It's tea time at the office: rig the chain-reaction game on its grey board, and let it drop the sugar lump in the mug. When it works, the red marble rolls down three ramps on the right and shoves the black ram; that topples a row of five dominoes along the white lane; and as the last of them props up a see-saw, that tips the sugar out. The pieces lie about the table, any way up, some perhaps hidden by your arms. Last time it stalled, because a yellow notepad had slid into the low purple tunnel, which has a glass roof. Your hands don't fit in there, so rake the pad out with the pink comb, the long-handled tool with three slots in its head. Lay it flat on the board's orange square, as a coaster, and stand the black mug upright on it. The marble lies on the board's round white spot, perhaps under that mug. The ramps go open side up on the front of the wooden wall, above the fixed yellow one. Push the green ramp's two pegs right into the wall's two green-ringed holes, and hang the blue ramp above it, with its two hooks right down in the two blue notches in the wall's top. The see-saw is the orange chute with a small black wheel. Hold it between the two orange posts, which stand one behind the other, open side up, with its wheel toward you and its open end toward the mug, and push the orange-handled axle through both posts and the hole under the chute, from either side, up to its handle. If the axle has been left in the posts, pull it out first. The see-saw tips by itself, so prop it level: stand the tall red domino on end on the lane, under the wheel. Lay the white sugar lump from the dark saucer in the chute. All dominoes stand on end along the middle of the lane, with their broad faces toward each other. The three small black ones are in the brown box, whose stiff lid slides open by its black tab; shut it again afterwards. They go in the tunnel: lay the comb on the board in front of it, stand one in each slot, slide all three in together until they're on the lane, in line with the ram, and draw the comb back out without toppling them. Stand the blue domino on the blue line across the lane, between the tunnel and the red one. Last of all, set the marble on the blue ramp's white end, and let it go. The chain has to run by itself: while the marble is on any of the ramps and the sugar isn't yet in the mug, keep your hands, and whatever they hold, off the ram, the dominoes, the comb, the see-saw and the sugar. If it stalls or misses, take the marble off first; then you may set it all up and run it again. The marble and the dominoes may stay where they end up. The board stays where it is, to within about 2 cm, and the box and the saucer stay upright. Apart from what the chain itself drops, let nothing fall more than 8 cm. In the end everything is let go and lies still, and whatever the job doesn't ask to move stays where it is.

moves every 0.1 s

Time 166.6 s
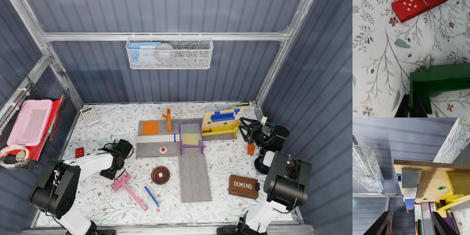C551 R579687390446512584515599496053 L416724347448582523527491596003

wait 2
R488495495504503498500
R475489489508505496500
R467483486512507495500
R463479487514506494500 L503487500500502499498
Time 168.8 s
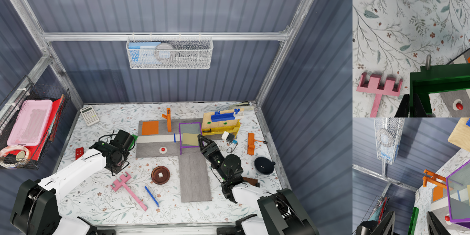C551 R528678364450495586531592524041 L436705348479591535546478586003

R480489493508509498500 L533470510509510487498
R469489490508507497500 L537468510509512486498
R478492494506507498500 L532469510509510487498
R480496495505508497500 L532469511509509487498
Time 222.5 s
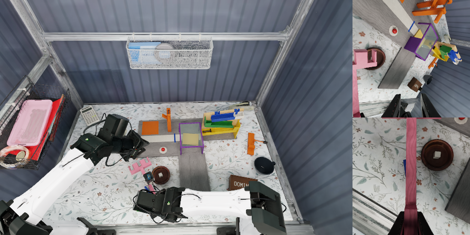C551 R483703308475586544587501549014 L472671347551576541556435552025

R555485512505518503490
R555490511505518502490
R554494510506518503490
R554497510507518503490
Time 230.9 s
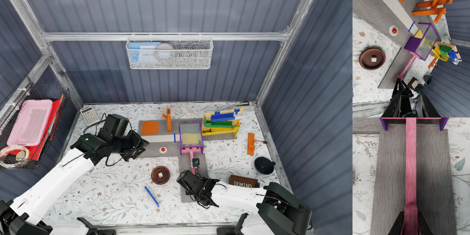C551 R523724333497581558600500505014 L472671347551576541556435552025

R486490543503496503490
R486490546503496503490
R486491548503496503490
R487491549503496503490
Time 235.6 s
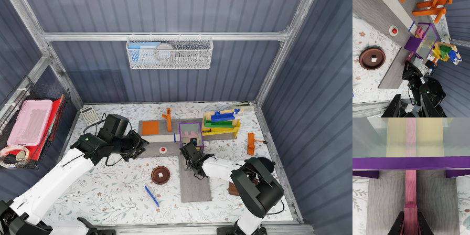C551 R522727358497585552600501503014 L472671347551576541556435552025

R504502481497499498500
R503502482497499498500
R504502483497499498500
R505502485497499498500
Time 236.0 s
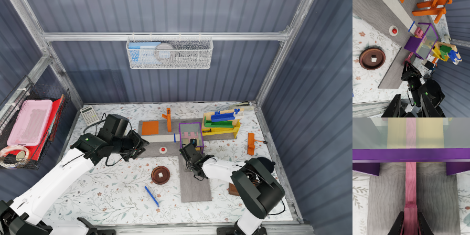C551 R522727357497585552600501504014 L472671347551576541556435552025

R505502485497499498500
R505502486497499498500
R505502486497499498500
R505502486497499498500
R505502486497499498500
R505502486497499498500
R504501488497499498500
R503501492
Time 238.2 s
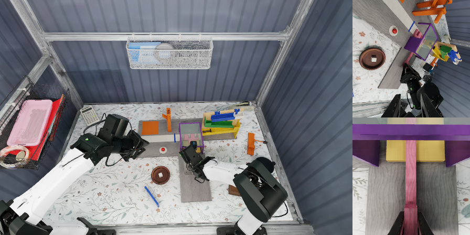C551 R523727354498586551600500505014 L472671347551576541556435552025

R506504486498502498500
R505504486
R506504486499502498500
R507505485498504498500
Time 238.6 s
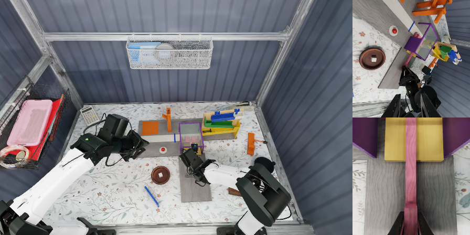C551 R523727350499586550600500503014 L472671347551576541556435552025

R509505474498504498500
R509504463498503497500
R509504468497502497500
R510503466498503497500
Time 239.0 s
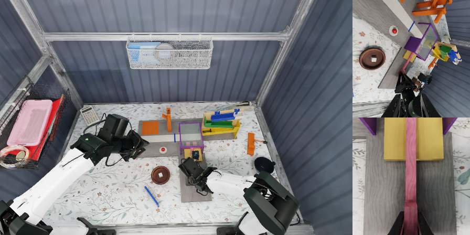C551 R524727341499587549600499503014 L472671347551576541556435552025

R510502468499503498500
R510501470499503498500
R509501473499503498500
R508500478500504498500
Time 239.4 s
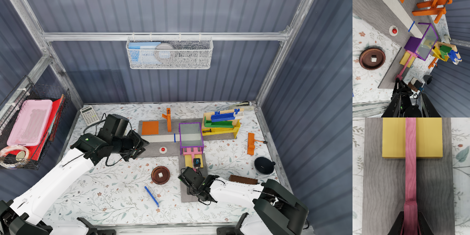C551 R525727330499588548600499503014 L472671347551576541556435552025

R508500479500504498500
R508500484500504498500
R505499489501503499500
R502498493502502499500
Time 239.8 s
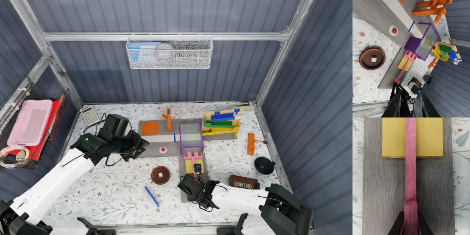C551 R525727324499588547600499503014 L472671347551576541556435552025

R501498493
R499498495503501500500
R498497496503500501500
R497497496503499501500
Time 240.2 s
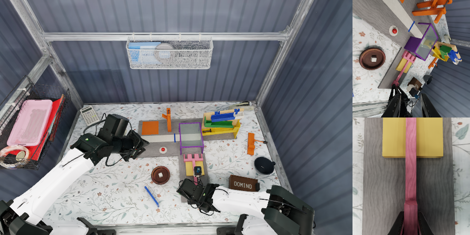C551 R525727321499588547600499503014 L472671347551576541556435552025

R496496497503499502500
R495496500503500502500
R496496502503500501500
R495496504
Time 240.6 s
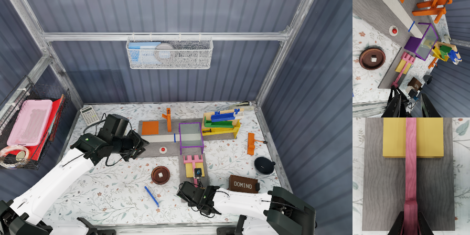C551 R525727320499588547600499504014 L472671347551576541556435552025

R495496504
R495496505
R495496505
R495496505
R495496505
R495496505
R495496505
R495496505
R495496505
R496496505
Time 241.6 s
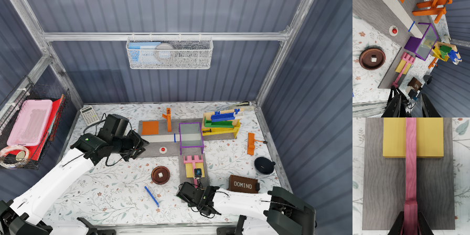C551 R525727319499588548600499504014 L472671347551576541556435552025

R496496505
R497497505
R497497505502500501490 L508506500505507501500
R497497505 L515513499510514502500
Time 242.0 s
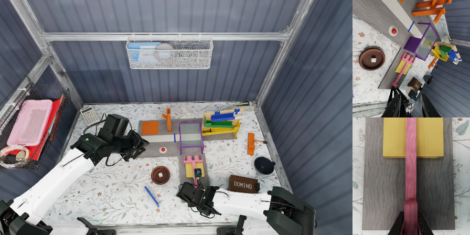C551 R525727319499588548600499504014 L472671348551575541557434550025

R497497505 L519518499514520503500
R497497505 L521516499518523503500
R497497504 L524516501519525502505
R497497504 L526520502520527502505
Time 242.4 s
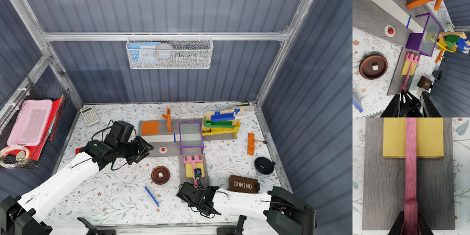C551 R525727319499588548600499504014 L476680347555573540568433530028

R497497504 L526520501520528503511
R497497504 L526520500520528503508
R497482507502499500490 L525517499520527502512
R497467510503498499490 L523515498519526502508
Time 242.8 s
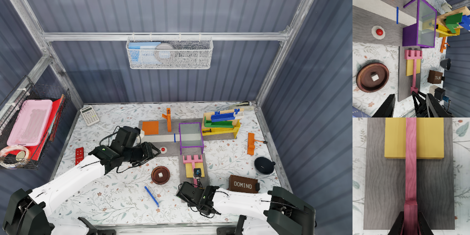C551 R524725320499588548600499505014 L481688347561570537574433503042

R498466510503498499490 L518509498515520501505
R501462510504497500490 L518508498514519500508
R505464510504497500490 L517509497514519500508
R504463510505497501490 L516512496513518501505
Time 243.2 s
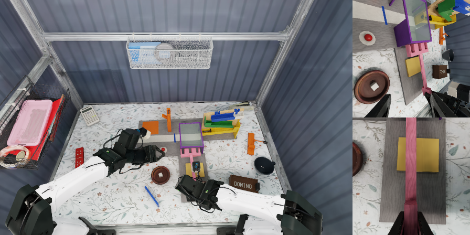C551 R523715323497586550600499508014 L484691347566567535574436483052

R503457514506497505490 L516514496512519501508
R503451520509498508490 L517513495513519501508
R502448523511499510490 L516512496512518501505
R513454524511503510490 L516513494513519501508
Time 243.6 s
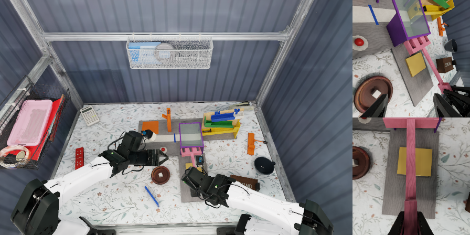C551 R526706324492586550599502512014 L487695347569565531572440466061

R523460526512508510490 L517513494513520501508
R527466526512511509490 L516513494512519501500
R533473523511513508490 L516513494512519501508
R543480521510517506490 L515514494512519501508
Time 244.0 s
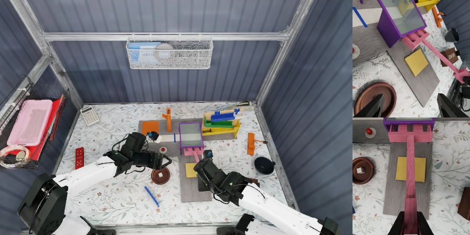C551 R531700327486584552599509512014 L490699347571565527568445451070

R550484520510520504490 L515513493512518501505
R559496513507522500490 L515514492512518501508
R565507506504524495490 L515514492512519500508
R570516501501525492490 L515514493511519500500
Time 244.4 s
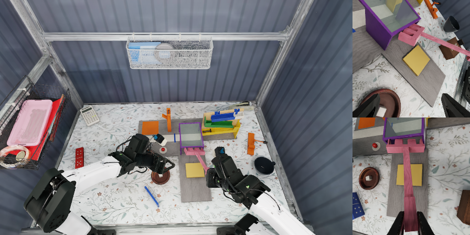C551 R538695330475579556597525508016 L493704346574564523560454435081

R574524494499523486490 L517512495513519500506
R577531487496521481490 L519508497514520500506
R567529487495519480490 L517502497512516499500
R562529486493518479490 L516497499511514498500
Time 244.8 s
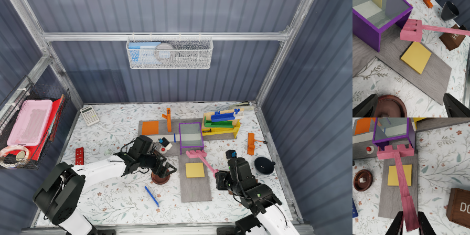C551 R550699328482579559598522501016 L495709345574564518552462423087

R557529484492514478490 L518499499513517498500
R530520481494499486486 L521505499515521499500
R510515481494489491486 L522513497516524500500
R501515480493485493486 L521516495516525501500
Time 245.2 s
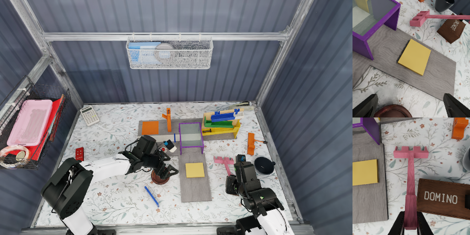C551 R562703325500582557600504494014 L499713346575564513539472412087

R499515480492487495490 L521516493516526501500
R498516479492489497490 L520516493516526501500
R498515481492493499490 L520514495517525501500
R497515484492495501490 L519513497516522501500
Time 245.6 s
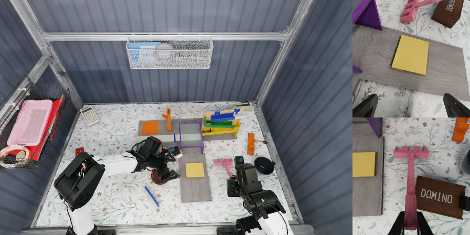C551 R562703323501583556600499501014 L502718345575566507522484404087

R497515485492496502490 L517509498513518500500
R497515485492496502490 L516505499510513499500
R496515485492496502490 L515503500507510499500
R496515485492496502490 L515502501505507498500
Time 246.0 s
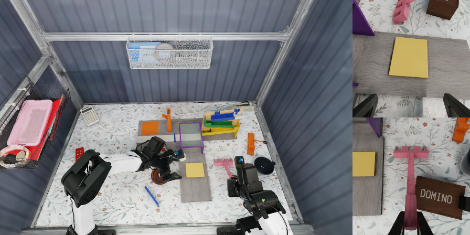C551 R563703323500583556600499502014 L506721346575566504510496401087

R496515485492497502490 L515502502504506498500
R496515485492497502490 L514502502503505498500
R496515485492497502490 L514502502503505499500
R496515485492497502490 L513501501503504499500
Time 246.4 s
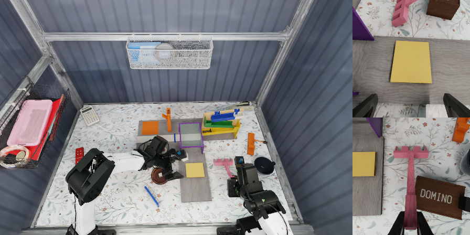C551 R563703323500583556600499502014 L509722347575566504507498400087

R496515485492497502490 L510500500502504499500
R496515485492497502490 L507501499501503499500
R496515485492497502490 L506502499
R495514487493497502490 L505502498
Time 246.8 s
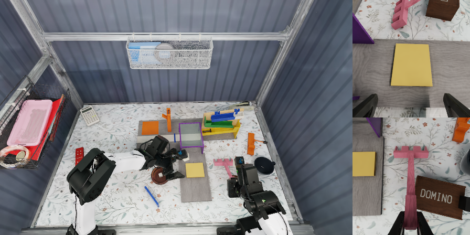C551 R563703323500583556600499502014 L510722348575566504506500400087

R496513488493497502490 L505502498
R496511488493497501490 L505502498
R496510489493498501490 L505502499
R496510490494497501490 L505502498
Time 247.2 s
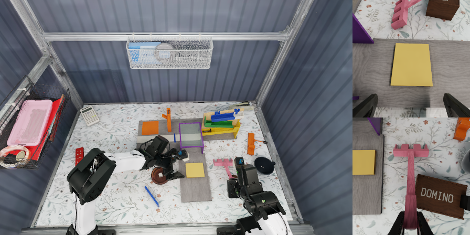C551 R563704323500583556600499502014 L510722348575566504506500400087

R497509490494498501490 L505501498
R497509490494498501490 L505499498
R497509491494498501490 L505499499
R497508491495498501490 L505499499
R497508491495498501490 L505499499
R497508491495498501490 L505499499
R497508491495498501490 L505499499
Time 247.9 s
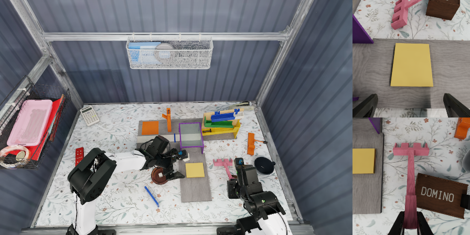C551 R562705322500584555600499502014 L510722348575566504505500400087

R497507492495498501490 L504500498
R497507492495498501490 L503500498
R497506493496498501490 L502500498
R497506493496498501490 L501499499
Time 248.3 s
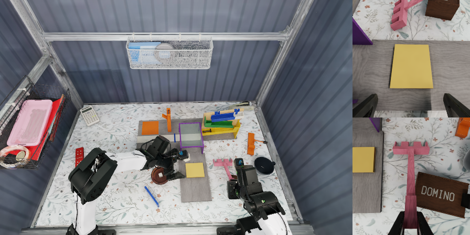C551 R562705322499584554600499502014 L510722348575566504505500400087

R497505494496498501490 L501499499
R497505494496498501490 L501499498
R497504494496498501490 L501499498
R497504495497499501490 L501499499
R497504495497499501490 L501499499
